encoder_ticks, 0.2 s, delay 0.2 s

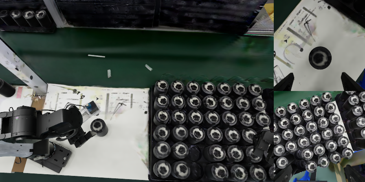R joints -13 75 97 -83 -6 -12, 272 -371 306, 49 0 -87, 1 -100 0, 95. L joints -55 51 47 -60 -10 -19, 146 177 151, 40 -25 -88, -55 -84 -1, 84. Camera 70 -52 801, 38 16 -91, 38 -92 0
1904,2907,3152,1100,1977,1909,95,1427,2624,2583,1366,1931,1829,84

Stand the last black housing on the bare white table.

1904,2907,3152,1100,1977,1909,95,1426,2619,2593,1354,1931,1822,84
